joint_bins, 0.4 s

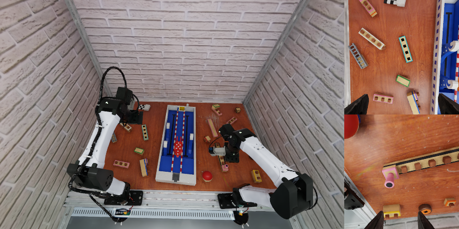R joints 15 73 58 -76 9 -62, 189 -269 132, 3 -15 -99, 99 -15 5, 42. L joints -8 85 99 -78 -3 -7, 329 270 284, 43 0 -91, -1 -100 0, 91. Camera -118 50 890, 63 1 -78, 2 -100 1

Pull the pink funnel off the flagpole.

145 130 113 137 132 121 115 128 128 128 128 128 128 255
